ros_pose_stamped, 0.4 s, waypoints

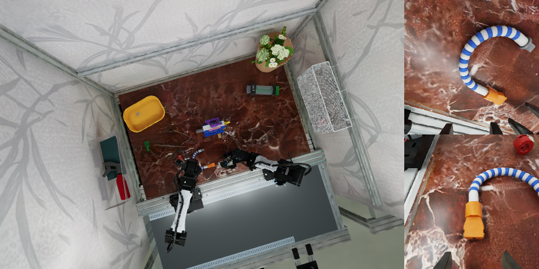R 151 42 48, -3 85 -53, 100 4 0, 45. L 157 195 116, 9 -21 -97, 61 -76 22, 31. Camera 285 116 1378, 5 -1 -100, -27 -96 0
right_pose: {position: {x: 0.1508, y: 0.0420, z: 0.0476}, orientation: {x: -0.608, y: -0.630, z: -0.336, w: 0.347}}
right_gripper: {position: 0.0452}
left_pose: {position: {x: 0.1570, y: 0.1945, z: 0.1162}, orientation: {x: 0.938, y: 0.328, z: 0.009, w: 0.114}}
left_gripper: {position: 0.0311}

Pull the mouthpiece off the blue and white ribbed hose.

right_pose: {position: {x: 0.1504, y: 0.0419, z: 0.0475}, orientation: {x: -0.607, y: -0.631, z: -0.335, w: 0.348}}
right_gripper: {position: 0.0457}
left_pose: {position: {x: 0.1535, y: 0.1875, z: 0.0662}, orientation: {x: 0.847, y: 0.512, z: -0.111, w: 0.094}}
left_gripper: {position: 0.0320}
